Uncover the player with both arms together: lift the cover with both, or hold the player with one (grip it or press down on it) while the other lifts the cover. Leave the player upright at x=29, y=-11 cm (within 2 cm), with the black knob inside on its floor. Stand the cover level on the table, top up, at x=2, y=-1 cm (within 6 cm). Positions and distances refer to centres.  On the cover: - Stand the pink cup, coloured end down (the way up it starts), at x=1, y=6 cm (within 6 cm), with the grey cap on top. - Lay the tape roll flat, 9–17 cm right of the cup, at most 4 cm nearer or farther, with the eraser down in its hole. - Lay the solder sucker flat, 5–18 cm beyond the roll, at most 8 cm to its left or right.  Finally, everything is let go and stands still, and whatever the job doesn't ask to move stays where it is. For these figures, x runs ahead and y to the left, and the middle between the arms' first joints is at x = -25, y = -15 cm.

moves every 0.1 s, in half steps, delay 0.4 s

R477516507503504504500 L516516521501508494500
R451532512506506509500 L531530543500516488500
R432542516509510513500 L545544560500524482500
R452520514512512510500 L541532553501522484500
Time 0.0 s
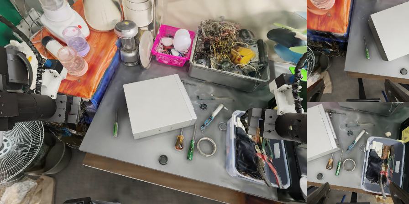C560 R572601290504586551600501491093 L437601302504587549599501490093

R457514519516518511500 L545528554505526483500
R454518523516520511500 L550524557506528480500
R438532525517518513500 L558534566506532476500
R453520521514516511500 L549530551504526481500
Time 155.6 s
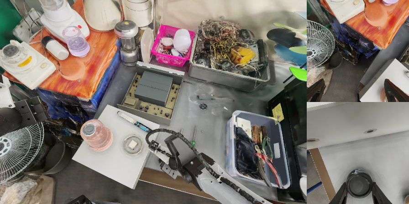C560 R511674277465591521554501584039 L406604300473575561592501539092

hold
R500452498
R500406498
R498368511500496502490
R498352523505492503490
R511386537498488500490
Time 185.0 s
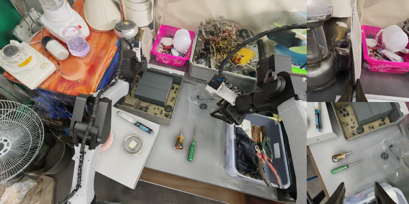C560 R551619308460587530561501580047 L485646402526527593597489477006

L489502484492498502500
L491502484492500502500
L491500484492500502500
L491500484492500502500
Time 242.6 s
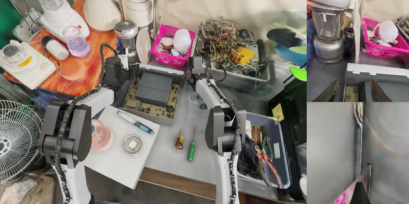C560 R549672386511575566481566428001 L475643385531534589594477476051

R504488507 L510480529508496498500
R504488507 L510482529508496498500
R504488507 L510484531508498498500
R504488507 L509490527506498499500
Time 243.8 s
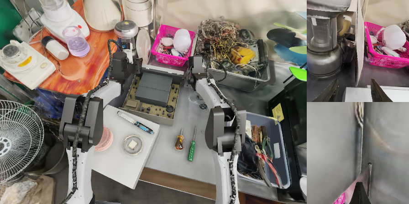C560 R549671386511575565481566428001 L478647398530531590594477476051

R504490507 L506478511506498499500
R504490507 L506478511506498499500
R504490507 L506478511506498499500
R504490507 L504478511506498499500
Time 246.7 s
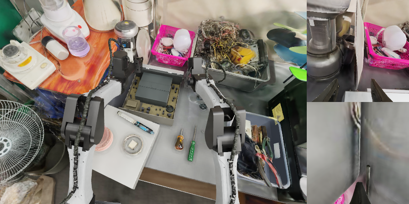C560 R549673387511574566481567428001 L478647400530531590594477476051

R481520485 L506482511506498499500
R480522480495498503505 L506482509
R478522474495496503505 L506480509506498499500
R477522468493496504505 L504482509506498499500
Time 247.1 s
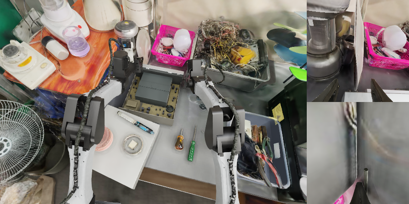C560 R549674387513572568481569430000 L479647400530531590594477476051

R477522464492496502505 L504480511506498499500
R475522458488496502505 L504480511506498499500
R474522452486496503505 L504480509506498499500
R475522448482498502500 L504480509506498499500
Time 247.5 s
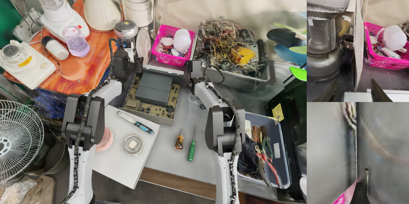C560 R549674387513571570480571432000 L479647400530531590594477476051

R475522444482498502500 L504480511506498499500
R475522448480498502500 L504480511506498499500
R478522451480496502500 L504480511506498499500
R477522458480496502500 L504480511506498499500
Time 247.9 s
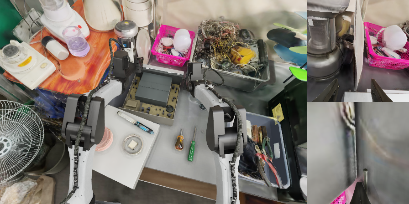C560 R550674387513568572480573435001 L479647400530531590594477476051

R477522458480496502500 L504480511506498499500
R477522458480496502500 L504484507506498499500
R477522458480496502500 L503488505
R477522458480496502500 L505488505
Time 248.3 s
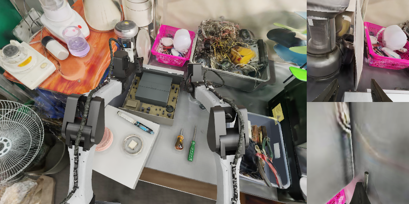C560 R550674385513568572480573435001 L479647400530531590594477476051

R478522460482496502500 L503488505
R479522465484496501500 L503488505
R485522474486496501500 L503488505
R490520480488498500500 L503488505
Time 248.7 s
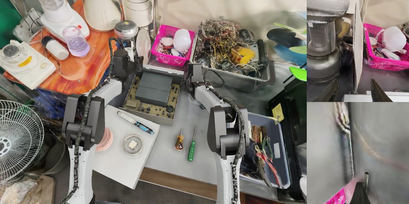C560 R550674385513568572479573435001 L479646400530530590594477476051

R492520481488498500500 L503488505
R492520481488498500500 L503488505
R492520481488498500500 L503490505
R492520481488498500500 L503492504
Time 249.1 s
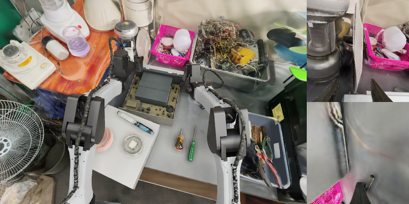C560 R548674382513570570480571433001 L479646400530530591594477476051

R492520481488498500500 L500494502
R493520483488498500500 L500496502
R493518487490498502500 L500494502
R496518489492498502500 L500496502
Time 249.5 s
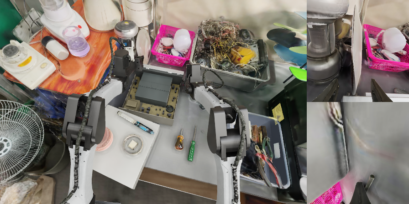C560 R548674382513570570480571433001 L479645401529529591595477477051

R496518491494498501500 L500496502
R496518491494498501500 L500496502
R496518491494498501500 L500496502
R496518491494498501500 L500494502
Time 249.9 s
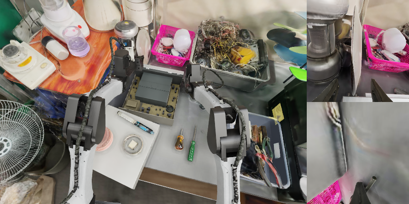C560 R548674382513571569480570432001 L479645401529529591595477477051

R496518491494498501500 L500494502
R496518491494498501500 L500496500
R496518491494498501500
R496516491494498501500
R496516491494498501500
R498516492494498499500
R499500494494498499500 L500500500500500500494
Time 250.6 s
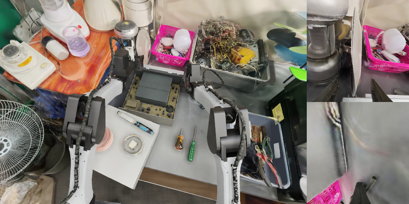C560 R548674381513571569480570432001 L479645401529529591595477477051

R498484498494498499500 L500500500500500500494
R498468502 L500500500500500500488
R500452508 L500500500500500500488
R504438507 L500500500500500500488
R510420508508500500500 L500502500500500500488
R517402495514502499500 L500502500500500500488
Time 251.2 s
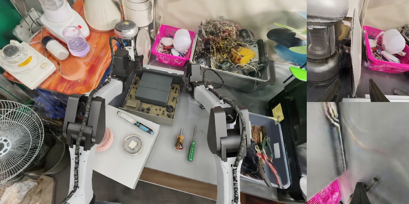C560 R547674380512573567480568429001 L479645401529528591595478477044

R525380483518502500500 L500502500498500500488
R533370473520502500500 L504502497500498502488
R537372470522502500500 L507504496500496502489
R534398487520502498500 L507504496500496502492
